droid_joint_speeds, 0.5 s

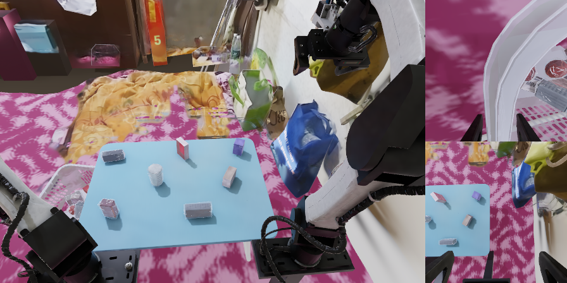R joints -13 77 98 -83 -5 -10, 276 -281 411, 47 -2 -88, -3 -100 0, 94. L joints 49 155 66 3 9 -31, 244 473 -145, 17 -4 -98, 97 -18 18, 37. Camera -219 15 670, 72 -10 -68, -10 -99 4

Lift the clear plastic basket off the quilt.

[0.00, 0.00, 0.00, 0.00, 0.00, 0.00, 0.00, 0.00, -0.10, -0.03, -0.08, 0.01, 0.01, 1.00]
